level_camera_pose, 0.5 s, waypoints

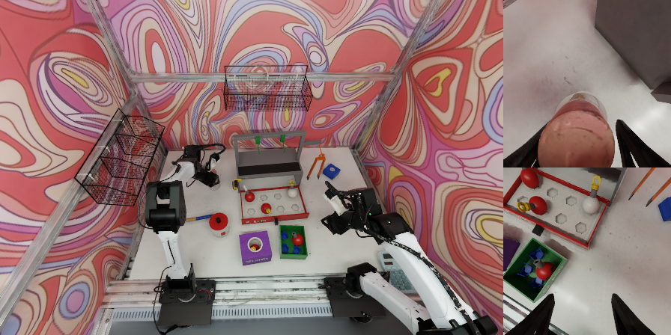R 293 716 353, -28 83 49, 86 -1 51, 64. L -201 812 610, 28 87 40, 81 0 -58, 71. Camera 891, 0 77 64, 100 1 0
R573679338472583549586499551064 L450703403528587540581500442071

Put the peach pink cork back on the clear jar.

R573679338471583548586500551065 L450696405529582550581506442072
